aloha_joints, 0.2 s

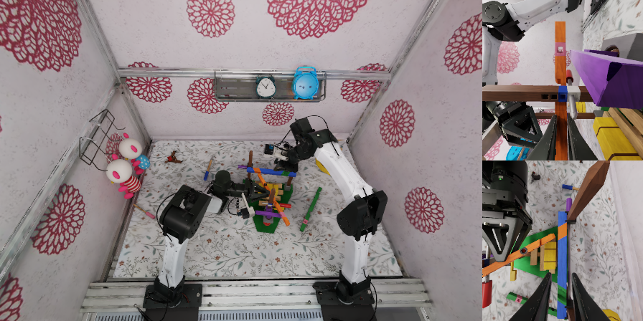R joints 19 120 123 -72 -24 -60, 422 -83 214, 19 49 -85, 98 -13 14, 29. L joints -27 123 58 67 71 85, 328 -39 159, -13 -99 1, 0 -1 -100, 17. Camera -93 83 909, 62 -3 -79, -2 -100 2
[-0.470, 2.142, 1.009, 1.177, 1.233, 1.491, 0.18, 0.338, 2.097, 2.152, -1.259, -0.427, -1.049, 0.32]

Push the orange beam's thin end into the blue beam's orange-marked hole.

[-0.470, 2.142, 1.010, 1.178, 1.234, 1.491, 0.00, 0.338, 2.097, 2.152, -1.259, -0.427, -1.049, 0.34]
